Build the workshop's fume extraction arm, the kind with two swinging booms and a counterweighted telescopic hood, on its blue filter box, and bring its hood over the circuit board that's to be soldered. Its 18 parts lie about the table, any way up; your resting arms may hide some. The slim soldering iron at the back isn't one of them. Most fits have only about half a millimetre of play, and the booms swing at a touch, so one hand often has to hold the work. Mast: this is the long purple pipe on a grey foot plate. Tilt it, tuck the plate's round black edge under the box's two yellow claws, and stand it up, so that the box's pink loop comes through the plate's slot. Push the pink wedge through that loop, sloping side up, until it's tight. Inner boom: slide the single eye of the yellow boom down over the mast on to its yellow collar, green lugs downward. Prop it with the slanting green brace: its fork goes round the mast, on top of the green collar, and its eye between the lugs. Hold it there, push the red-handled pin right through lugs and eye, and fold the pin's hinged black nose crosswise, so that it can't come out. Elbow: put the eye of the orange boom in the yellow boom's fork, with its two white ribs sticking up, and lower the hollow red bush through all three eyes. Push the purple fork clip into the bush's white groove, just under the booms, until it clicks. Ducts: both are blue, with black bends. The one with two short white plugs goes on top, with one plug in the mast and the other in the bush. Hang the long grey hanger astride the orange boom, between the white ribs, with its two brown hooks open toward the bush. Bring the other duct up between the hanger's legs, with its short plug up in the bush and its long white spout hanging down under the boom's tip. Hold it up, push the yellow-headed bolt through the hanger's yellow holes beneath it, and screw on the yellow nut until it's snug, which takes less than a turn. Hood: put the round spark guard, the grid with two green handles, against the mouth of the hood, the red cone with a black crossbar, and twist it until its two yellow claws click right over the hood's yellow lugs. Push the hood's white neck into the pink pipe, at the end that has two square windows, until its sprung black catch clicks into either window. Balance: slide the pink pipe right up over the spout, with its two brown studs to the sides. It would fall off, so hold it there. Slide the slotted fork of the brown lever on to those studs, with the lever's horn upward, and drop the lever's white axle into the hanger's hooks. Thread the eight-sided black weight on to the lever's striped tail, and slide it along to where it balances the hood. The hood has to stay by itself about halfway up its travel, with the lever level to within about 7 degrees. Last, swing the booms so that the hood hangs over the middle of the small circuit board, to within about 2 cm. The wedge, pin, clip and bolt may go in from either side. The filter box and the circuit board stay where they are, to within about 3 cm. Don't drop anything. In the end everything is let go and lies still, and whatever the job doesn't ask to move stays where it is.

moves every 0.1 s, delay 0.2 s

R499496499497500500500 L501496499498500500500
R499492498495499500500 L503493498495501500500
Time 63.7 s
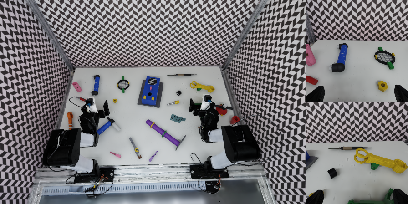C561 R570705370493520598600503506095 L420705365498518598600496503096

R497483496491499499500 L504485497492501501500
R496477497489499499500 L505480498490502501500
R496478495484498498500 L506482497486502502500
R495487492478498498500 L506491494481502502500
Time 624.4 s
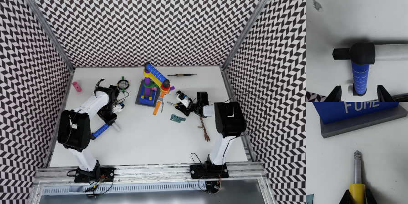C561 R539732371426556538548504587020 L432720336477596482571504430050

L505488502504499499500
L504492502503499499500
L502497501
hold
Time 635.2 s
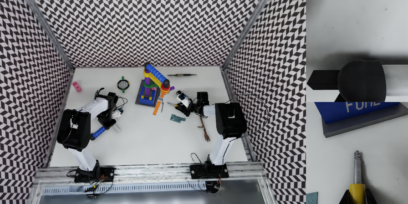C561 R540730369427557537549505587020 L429731332478596484571504430030

R496472473499499503490 L518479509509513497490
R495470464497498504490 L520478510511515496490
R495471473499498504490 L517481510510513496490
R494469473499498504490 L517482508510513495490
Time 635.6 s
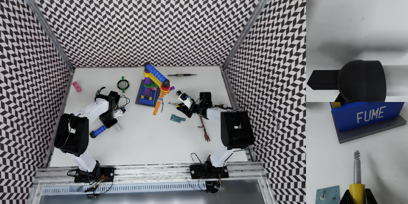C561 R540722364427557538549504587020 L433726333478597490566507425030

R493470469498497505490 L518484507510513495490
R492467463497497506490 L522482506511515494490
R491471470498496506490 L519483507510513494490
R491471469497496506490 L520482507511512493490
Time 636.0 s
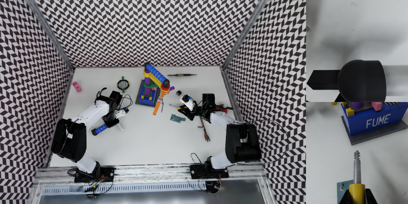C561 R540712355427556538549505587020 L437722334481598501556511418030

R490472467496496506490 L521482506511513492490
R490467461496496507490 L525481505512515491490
R490471468497496507490 L523482506510513491490
R490472468496496507490 L523482506511513490490
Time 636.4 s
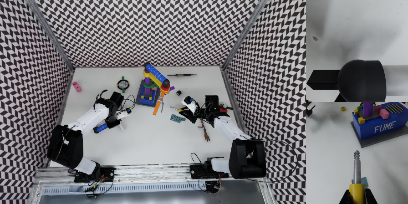C561 R540704347425555537548507587020 L441719334484598510547516413030

R489472466494495507490 L524483505511513490490
R488465463495495508490 L527481503512514489490
R489467471497495508490 L525482505511512490490
R485460484496494512490 L528480505512514487490
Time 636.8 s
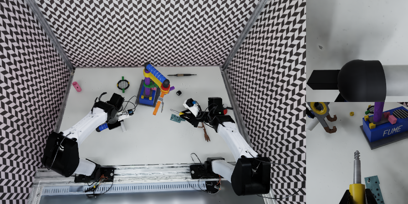C561 R539696338423554534547511588020 L445716334491598518539520410030

R480456495493492515490 L532478503514517485490
R482461499494492514490 L529480503512515486490
R486472498497494511490 L533477503514517485490
R491483494499496507490 L535477504515519483490
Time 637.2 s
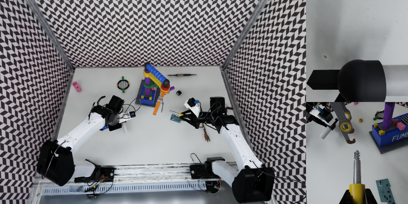C561 R536687334418550529543519588020 L450713333501597526531524408030

R493487494500497506490 L539478501517521481490
R494488495501497505490 L541475502518523479490
R494488496502497504490 L544475504519523478490
R495488496502497504490 L545475506520524478490
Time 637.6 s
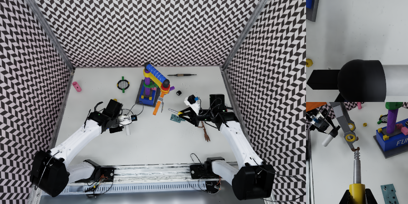C561 R535685334416547526540524588020 L456711331516593533520530407030

R496489497502497503490 L546476507520524477490
R497490498502498503490 L546476508521524477490
R498493500 L546475509522524476490
R499495501 L545474509523525476490
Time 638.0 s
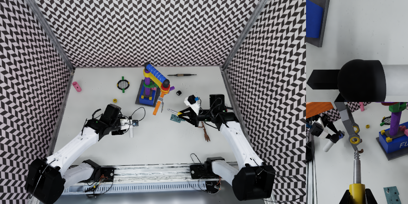C561 R534684333414545524538526589020 L463710330533586538510537408030

R500497502 L545473510524525476490
R500498502 L545472510525526476490
L543474511525525476490
L541476511525525477490
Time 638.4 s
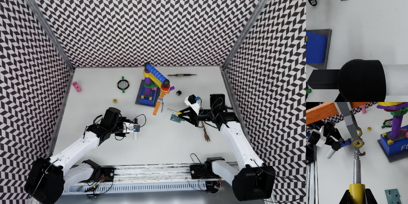C561 R533682333413543523537526589020 L473712330556573539497549413030

L539474510526525477490
L538471509527526477490
L537468508528526477490
L535467506529526477490
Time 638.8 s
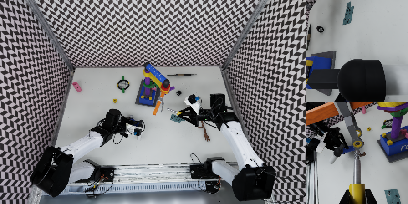C561 R533682333413543524537525589020 L481715331573559535489560421030

L534465505530525478490
L532465504530525478490
L530463503531525479490
L529462503531525479490
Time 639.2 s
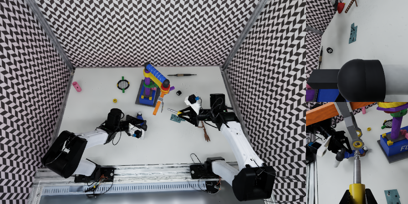C561 R533682333413543524537525590020 L488715333585545529485572432030

L529458505533524479490
L530455506534524479490
L528456505534524480490
L526458502533523481490
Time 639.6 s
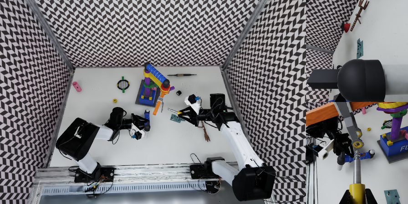C561 R533681333413543524537525590020 L495714334594529518484584448030

L519465499527518485490
L516469497524516487490
L515471496522515489490
L515474497521514489490
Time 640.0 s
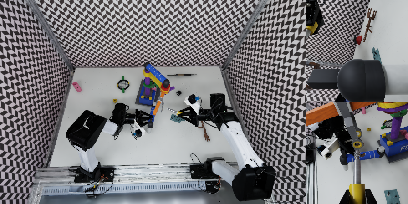C561 R533681333413543524537525590020 L501708338599513506489596472030

L514477496519513490490
L513479495517512491490
L512479495517512492490
L512479496517511492490
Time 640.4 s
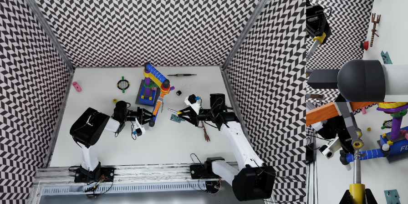C561 R533681333413543524537525590020 L504704339600507498493599485030

L511481496516510493490
L509485495512508494490
L507487495510506495490
L505488495509505496490
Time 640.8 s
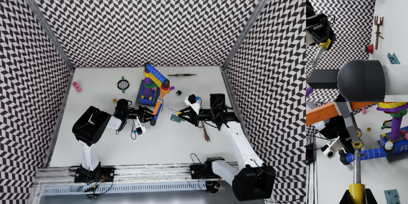C561 R533682333413543524537525590020 L506702339600504493496600494030

L505489496508505496490
L505489496508505496490
L505489497507505496490
L505490497506504497490
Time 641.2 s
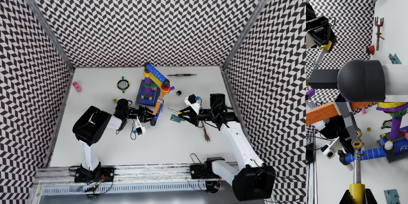C561 R533682333413543524537525590020 L507701339600503491496600497030

L503494498504502498490
L501497499
hold
hold
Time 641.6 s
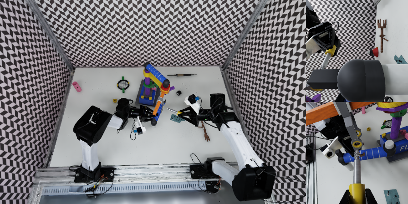C561 R533682333413543524537525590020 L508699338599501488499600502030

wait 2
L500496501
L499492501500499501490
L499488502501499502490
L498484502
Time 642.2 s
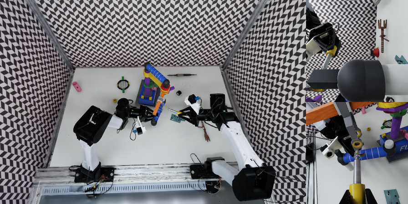C561 R533682333413543524537525590020 L508698338599501487499600503030

L498479502
L498480502
L498479501
L498476501
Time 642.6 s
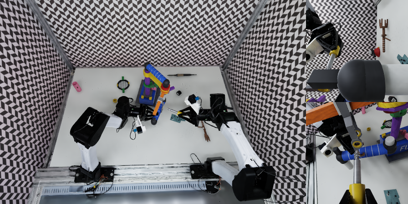C561 R533682333413543524537525590020 L508696338599502487498600504030

L498472500
L499471500
L499471499
L499472499
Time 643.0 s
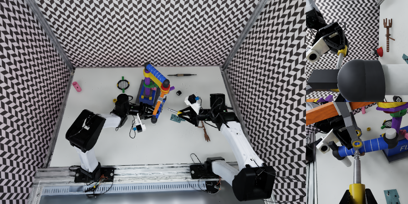C561 R533682333413543524537525590020 L508689338599503487498600504030

L499480499
L499487499
L500493499
L500495499
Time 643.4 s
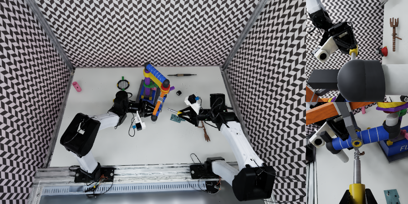C561 R533682333413543524537525590020 L508683338599503487498600505030

L500493499
L499493500
L499493500
L500494500
